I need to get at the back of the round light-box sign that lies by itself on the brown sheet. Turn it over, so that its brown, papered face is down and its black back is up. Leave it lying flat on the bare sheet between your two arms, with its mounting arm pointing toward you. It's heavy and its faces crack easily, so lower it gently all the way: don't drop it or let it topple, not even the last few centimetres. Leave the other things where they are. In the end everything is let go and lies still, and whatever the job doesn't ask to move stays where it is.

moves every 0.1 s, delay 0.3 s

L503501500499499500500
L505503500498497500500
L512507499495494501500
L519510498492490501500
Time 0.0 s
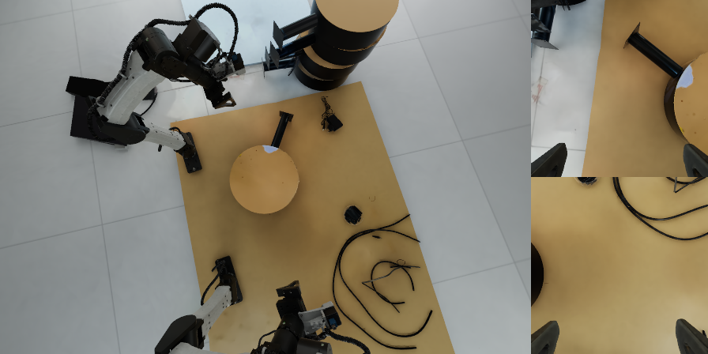C582 R527649181541589519536503407094 L468648345546588515532499405094

L529516497488486502500
L535518496487481502500
L539518495487478501500
L540517494488476501500
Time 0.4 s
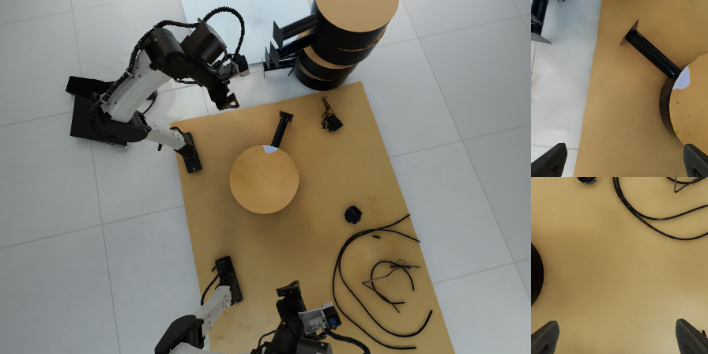C582 R527649181541589519536503407094 L471651344542590511536494407094

L529507498492481498500
L528508497493481499500
L529511495493480500500
L528511494494483500500
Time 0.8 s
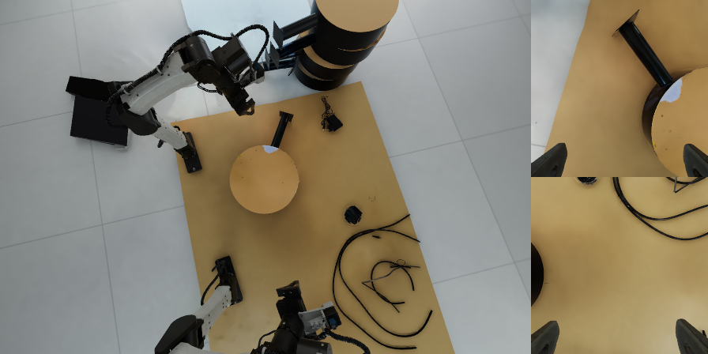C582 R527649181541589519536503407094 L481660341534594504552484416094

L530517492494482501500
L529519491494480502500
L527517492495482501500
L528521490495482502500
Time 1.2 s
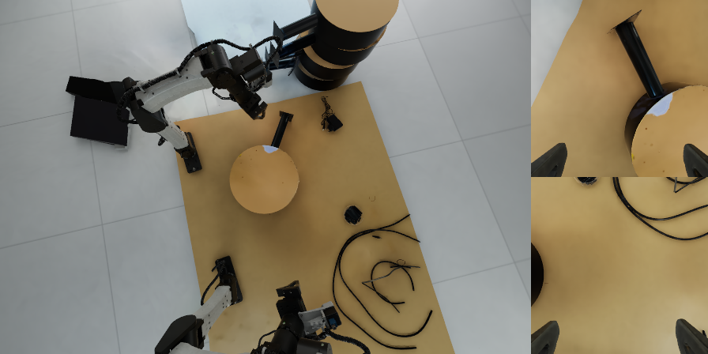C582 R527649181541589519536503407094 L488666339531595501565480427094

L528523490495481502500
L526521490496482502500
L525525489497482502500
L524527489497482502500
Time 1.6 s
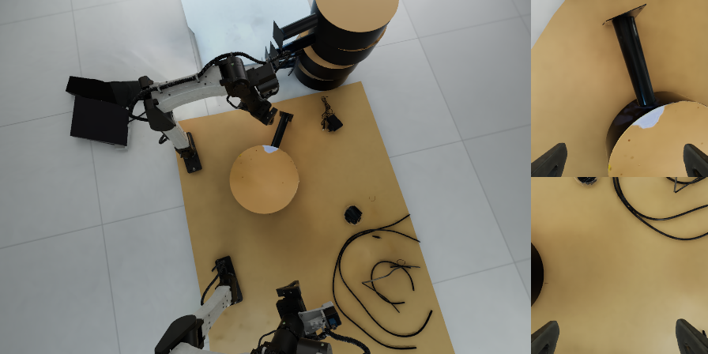C582 R527649181541589519536503407094 L495674334526597499577479439094

L522526490498484502500
L517529491498486503500
L512529493499488504500
L509526495500490503500
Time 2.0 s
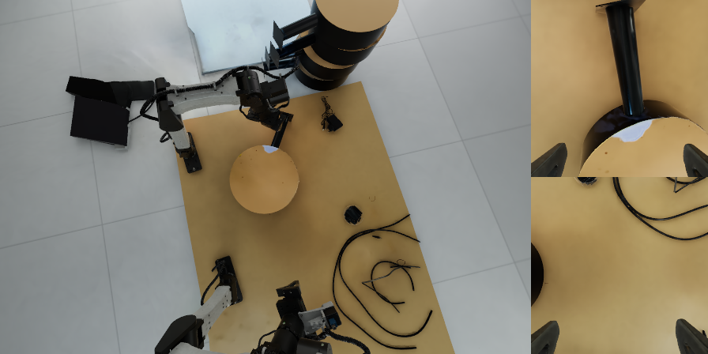C582 R527649181541589519536503407094 L503682330523597498585479453094

L507523496500492503500
L506520497500494503500
L504518498501495503500
L502517498501496503500
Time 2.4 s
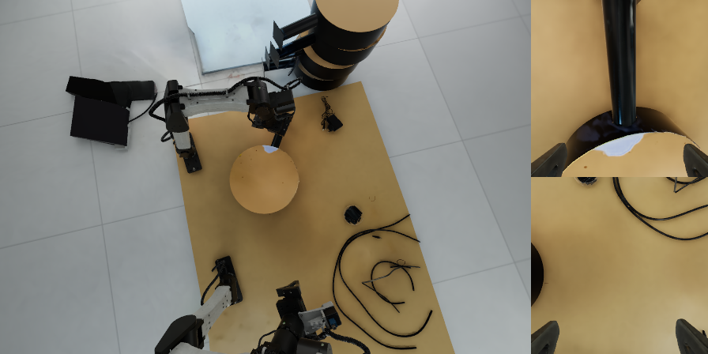C582 R527649181541589519536503407094 L506689327521598498590479462094

L501517498501497503500
L500517499501498503500
L500517499501498503500
L500516499501498503500
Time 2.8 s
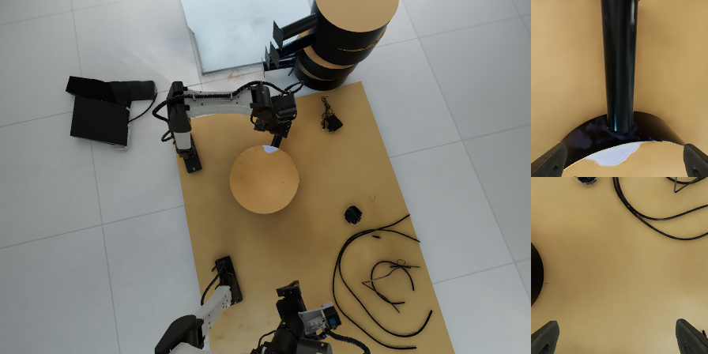C582 R527649181541589519536503407094 L508692326521598498592479466094

L500513499502499503500
L499511499502499503500
L498510499502499503500
L497509500501499503500
